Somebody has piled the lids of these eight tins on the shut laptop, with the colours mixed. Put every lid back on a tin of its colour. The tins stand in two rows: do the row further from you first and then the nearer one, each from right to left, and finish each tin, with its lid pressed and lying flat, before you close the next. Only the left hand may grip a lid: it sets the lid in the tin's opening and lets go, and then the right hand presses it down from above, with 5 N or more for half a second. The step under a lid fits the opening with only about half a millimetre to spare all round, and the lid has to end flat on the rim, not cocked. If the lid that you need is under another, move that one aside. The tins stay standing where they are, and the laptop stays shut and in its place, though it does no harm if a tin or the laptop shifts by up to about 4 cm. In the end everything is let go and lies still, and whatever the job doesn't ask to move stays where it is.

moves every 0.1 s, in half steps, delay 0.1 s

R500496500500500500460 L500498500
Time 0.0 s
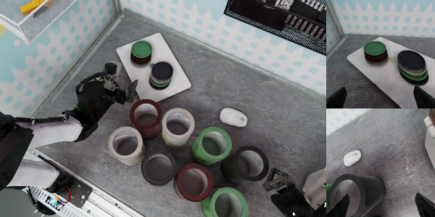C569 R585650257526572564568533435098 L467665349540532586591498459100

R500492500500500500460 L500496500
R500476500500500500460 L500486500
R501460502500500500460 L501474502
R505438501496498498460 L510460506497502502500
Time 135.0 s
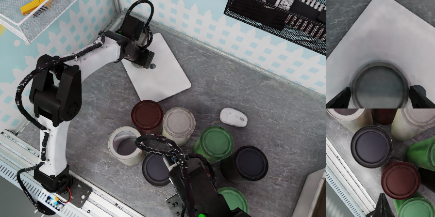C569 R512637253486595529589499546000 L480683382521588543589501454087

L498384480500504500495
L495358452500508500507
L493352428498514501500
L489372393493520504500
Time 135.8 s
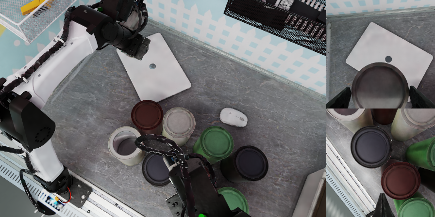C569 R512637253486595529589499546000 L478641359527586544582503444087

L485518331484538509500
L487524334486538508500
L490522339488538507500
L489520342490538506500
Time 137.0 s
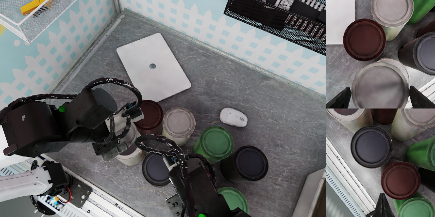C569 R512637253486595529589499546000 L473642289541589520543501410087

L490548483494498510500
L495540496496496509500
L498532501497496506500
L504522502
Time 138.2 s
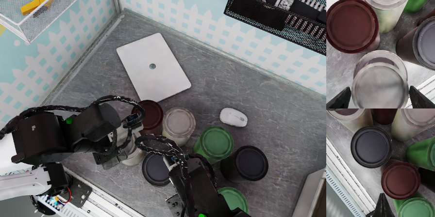C569 R512637253486595529589499546000 L471649285537591518543501410087

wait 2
L503502501
L503504501
L508512502
L513516502
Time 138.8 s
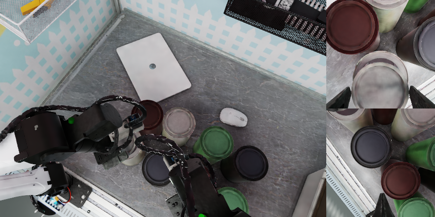C569 R512637253486595529589499546000 L471649285536591518543501410087

L513518502
L513518502
L508516502
L505516501
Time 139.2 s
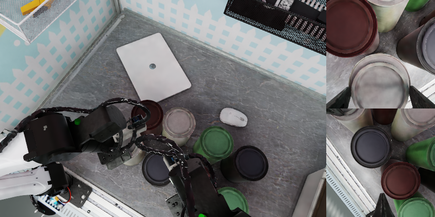C569 R512637253486595529589499546000 L473653285536592518543501410087

L505512501
L499514498
L495512496
L493512495
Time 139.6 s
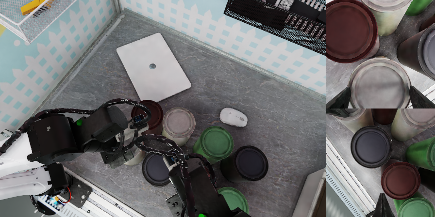C569 R512637253486595529589499546000 L475653286538590519543501410087

L493512495499502505500
L493512495497502506500
L493512495497502506500
L493512495497502506500
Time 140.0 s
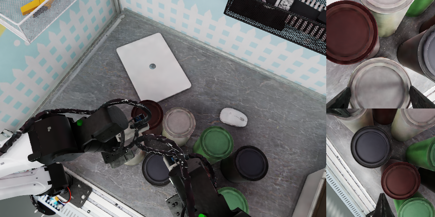C569 R512637253486595529589499546000 L475653287539590519544501410087

L493510495497502506500
L493510495497502506500
L495508496498502504514
L499504498499502503513
L501500497498500501509
hold
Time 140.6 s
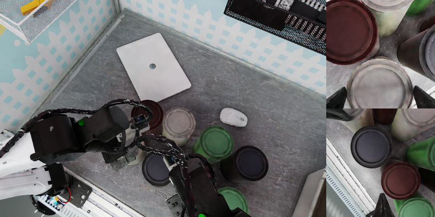C569 R512637253486595529589499546000 L475654287538591519544501410099

L499492498
L498486497
L495468496
L493452495
L488436500
L484428505502496496500
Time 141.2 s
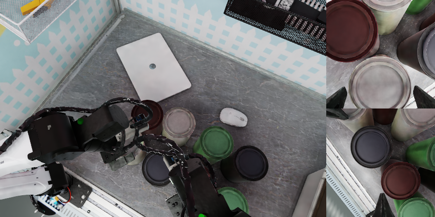C569 R512637253486595529589499546000 L474651286537591518543501410099

R497500502 L471444521501488497500
R494500506 L460458539501478497500
R475504521503498501500 L444472567502466496500
R458506538504496502500 L438474584503460494500
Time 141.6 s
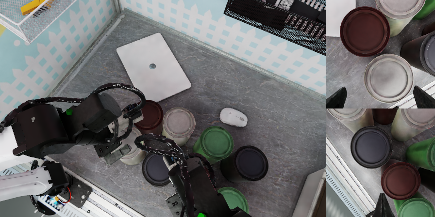C569 R512637254486595529589499546000 L470646291534591522552501414099

R425512562506492503500 L433474599507456492500
R402514582510490506500 L434474605508454491500
R386514598511490507500 L440474608510454490500
R381514606512490509500 L446474614512454489500
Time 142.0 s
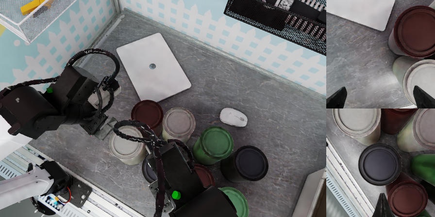C569 R501640262484595528586499552000 L457646307526591531575502434099

R382512603515492510500 L452472613514458488500
R387512596512492509500 L455470609516460488500
R404510578511492507500 L467468591517468490500
R420506565508494507500 L477468576516474491500
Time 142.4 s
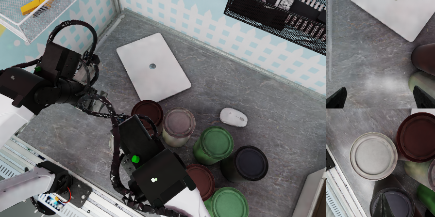C569 R482644279479593531582499557000 L446647323517591538589502455099

R449506539505496504500 L489468553514484492500
R466504524504496502500 L495468540512490493500
R481504507 L501468525512494493500
R488504500 L503470521510496494500
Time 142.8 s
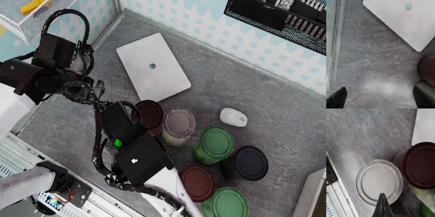C569 R474644286476591535582500558000 L444646329515590541593501462099

R491506496 L503472517510496494500
R493508495 L503472517510498494500
R493508495 L503472517511498496500
R494508497 L503472517511498496500
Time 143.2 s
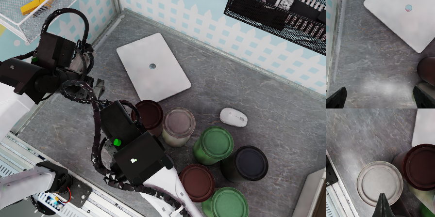C569 R474644287476591535581500558000 L444646329515590541593501463099

R494508497 L504474514509498495500
R497506499 L501482509507498496500
L500490504
hold
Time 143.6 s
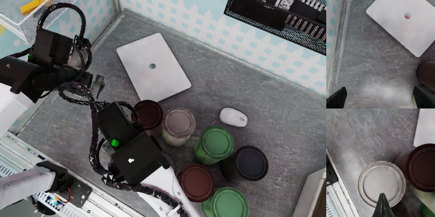C569 R473645286476591534581499559000 L444643332516588545593501464099

hold
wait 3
R500508500
R498516501
R497532502
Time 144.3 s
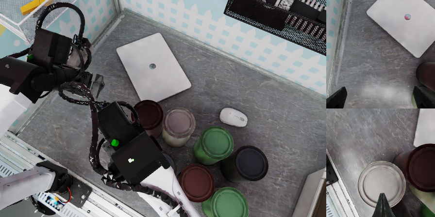C569 R473645286476591534581499559000 L444643332517587546593501464099

R497544502501502502500
R497540502
R495526503506502506500
R497510502506502506500
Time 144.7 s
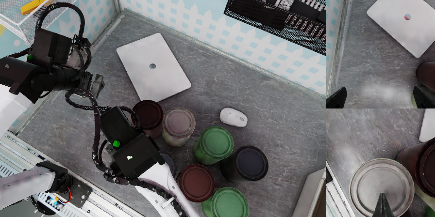C569 R473654286478593531581499559000 L444642332517587546593501464099

R501522495498500501500
R515550478486500492500
R528578461474502483500
R540600445464502474500
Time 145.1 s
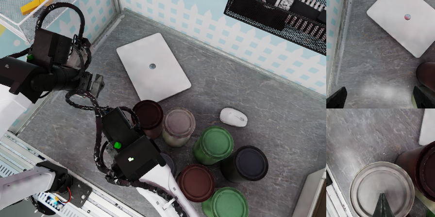C569 R473654286476591533581499559000 L444642332517587546593501464099

R552624431455502466500
R550622432456502468500
R549620433457502469500
R549620433457502469500
R549620433456502468500
